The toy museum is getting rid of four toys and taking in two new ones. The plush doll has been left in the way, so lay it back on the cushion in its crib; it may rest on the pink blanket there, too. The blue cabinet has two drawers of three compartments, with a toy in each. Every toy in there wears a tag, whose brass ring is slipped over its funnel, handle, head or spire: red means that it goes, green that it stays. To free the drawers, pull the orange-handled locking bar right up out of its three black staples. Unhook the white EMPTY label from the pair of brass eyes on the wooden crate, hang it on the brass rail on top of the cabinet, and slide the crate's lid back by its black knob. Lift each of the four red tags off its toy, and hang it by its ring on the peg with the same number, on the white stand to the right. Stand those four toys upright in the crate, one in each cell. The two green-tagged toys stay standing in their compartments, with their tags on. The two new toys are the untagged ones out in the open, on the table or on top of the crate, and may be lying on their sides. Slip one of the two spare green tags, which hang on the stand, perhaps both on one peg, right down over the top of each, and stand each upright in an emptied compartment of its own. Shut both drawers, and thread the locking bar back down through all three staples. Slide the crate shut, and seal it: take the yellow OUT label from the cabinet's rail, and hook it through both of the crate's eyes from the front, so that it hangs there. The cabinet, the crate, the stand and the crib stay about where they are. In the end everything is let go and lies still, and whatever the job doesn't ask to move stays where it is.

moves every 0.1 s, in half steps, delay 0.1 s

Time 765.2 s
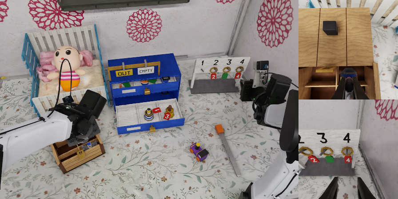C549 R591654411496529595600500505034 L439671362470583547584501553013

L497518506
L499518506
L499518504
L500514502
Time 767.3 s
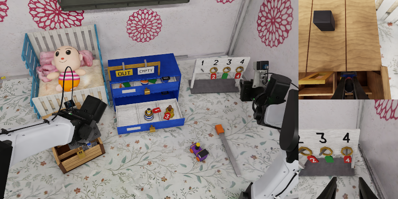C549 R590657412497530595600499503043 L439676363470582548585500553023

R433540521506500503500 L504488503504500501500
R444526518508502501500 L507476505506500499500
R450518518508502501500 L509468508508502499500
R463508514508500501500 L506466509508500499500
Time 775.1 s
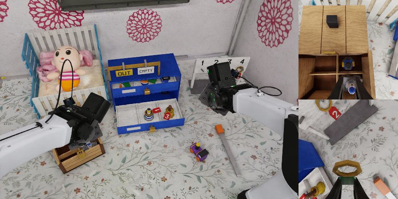C549 R555661390508578562582530451021 L442667357470582548585499553021

R467520413454536530490
R464518414454536530490
R462518414452538530490
R465518412452538530490
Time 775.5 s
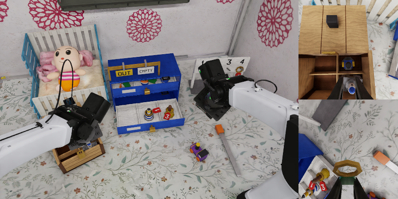C549 R548661380504589546569531435021 L442667357470582548585499553021

R465516412452538530490
R465512412452536528490
R462510414452536528490
R460510414452536528490
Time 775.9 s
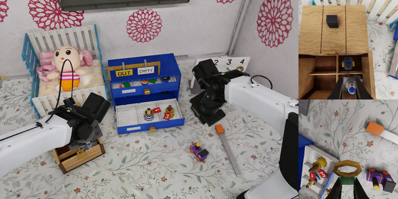C549 R541663370495597525552524418021 L442667357470582548585499553021

R459508411452536530490
R464510406450534528490
R468510407453532524490
R477510421460526519490
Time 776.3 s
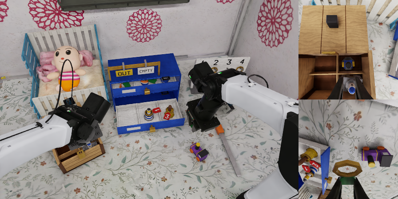C549 R536663361484598511538516409021 L442667357470582548585499553021

R483510424463524516490
R486510429465524514490
R491506435472520509490
R495512450479514506490
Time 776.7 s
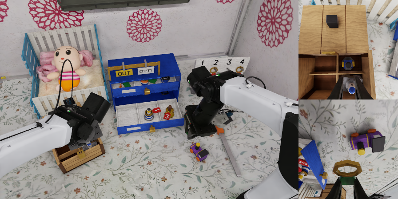C549 R531665354476597499526505403021 L442667357470582548585499553021

R500514464485508503490
R505518472489506502490
R503520480492504501490
R503522484494504501490
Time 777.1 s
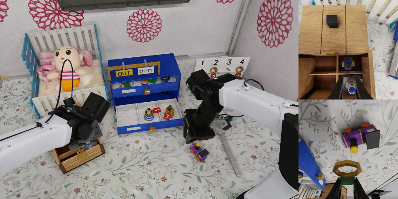C549 R531666352475597497523503403021 L442667357470582548585499553021

R503522484492504499490
R505526483492502499490
R505522481490502498490
R506520479490502498490
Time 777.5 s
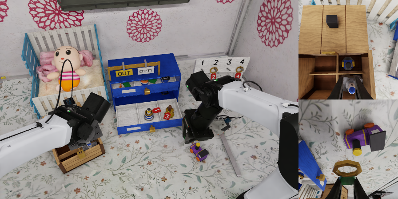C549 R530668353474597498523504403021 L442667357470582548585499553021

R506516479490502498490
R508514477490502498490
R508514475488502498490
R508514475488502498490
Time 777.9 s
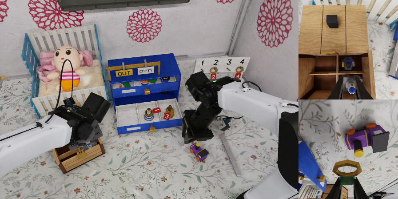C549 R530669353474596498523504403021 L442667357470582548585499553021

R508510479490502498490
R507506483492502499490
R504504489494502499490
R503502492
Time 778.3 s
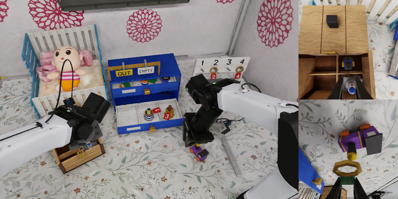C549 R531670351474596495522501403021 L442667357470582548585499553021

hold
hold
hold
hold
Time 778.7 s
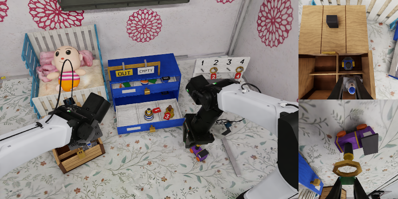C549 R531670350474596494522499402021 L442667357470582548585499553021

hold
R502502500502498500490
R502506502502496500490
R502510500
R500510502
R499508504504496503490
R497502508506496503490
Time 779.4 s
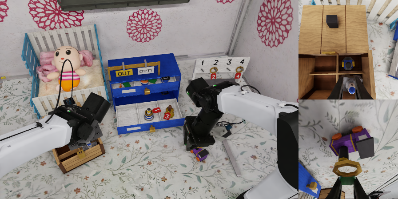C549 R532672348475597492522497403021 L442667357470582548585499553021

R494498511506496503490
R496498511506498503490
R496498511506498503490
R496498509506498503490
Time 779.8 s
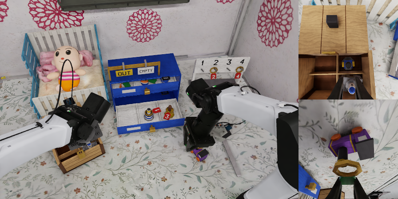C549 R532672348475596492523498403021 L442667357470582548585499553021

R496498509
R499498506
hold
hold
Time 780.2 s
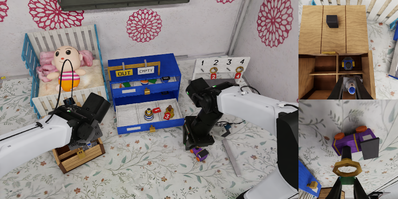C549 R531672349474596494524500403021 L442667357470582548585499553021

hold
R500506500
R500510502
R500514502
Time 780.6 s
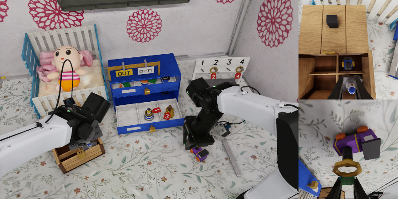C549 R531673350474596494524501403021 L442667357470582548585499553021

R500516502
R500520502
R500520500
R500522502
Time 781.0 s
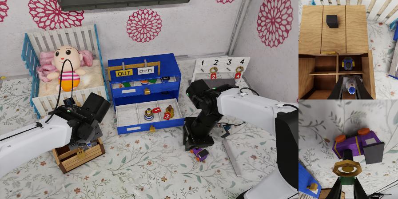C549 R531674350473596495524501403021 L442667357470582548585499553021

R500522502
R500522502
R500522500
R500522500
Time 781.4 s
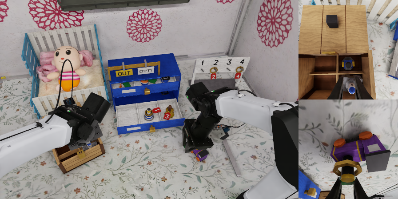C549 R531677350473596495524501403021 L442667357470582548585499553021

R500520498
R500516500
R500510500
R498506502
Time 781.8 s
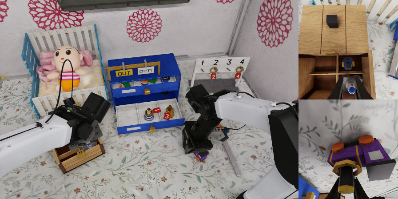C549 R531679350473596495524501403021 L442667357470582548585499553021

R500506500
R500506498
R500506498
R500506498
